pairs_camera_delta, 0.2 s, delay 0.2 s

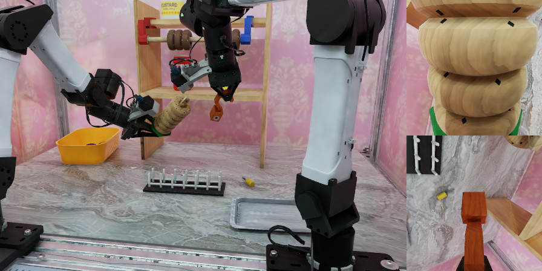R 54 -96 805, 16 65 74, -11 -74 67, 13. L -133 -14 988, 85 36 38, -10 82 -56, 20. Camera 358, 0 -97 -25

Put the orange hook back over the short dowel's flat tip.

R: position x=-47 y=-40 z=-14 rotation rx=+7.5 ry=-1.3 rz=+15.3 grip=-13 | L: position x=+0 y=+0 z=+0 rotation rx=-0.1 ry=-0.1 rz=+0.0 grip=-12
